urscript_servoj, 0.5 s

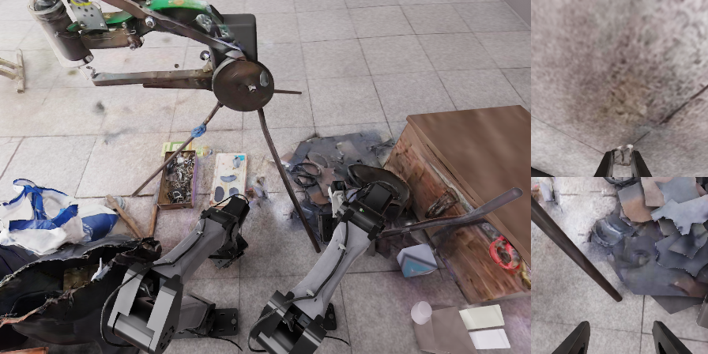R joints -42 64 59 -69 -19 -40, 202 -233 162, 41 9 -91, 4 -100 -8, 56. L joints -27 75 42 -58 2 -63, 166 54 41, -3 0 -100, 60 -80 -2, 17. Camera -108 -50 901, 55 -1 -84, -5 -100 -2
servoj([-0.7283, 1.1177, 1.0292, -1.2093, -0.3398, -0.7004]) # right
rq_move(100) # right
servoj([-0.4652, 1.3073, 0.7416, -1.0200, 0.0313, -1.1037]) # left
rq_move(208) # left

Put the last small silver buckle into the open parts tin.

rq_move(102) # right
servoj([-0.4527, 1.2259, 1.0595, -1.3875, 0.0195, -1.0925]) # left
rq_move(221) # left
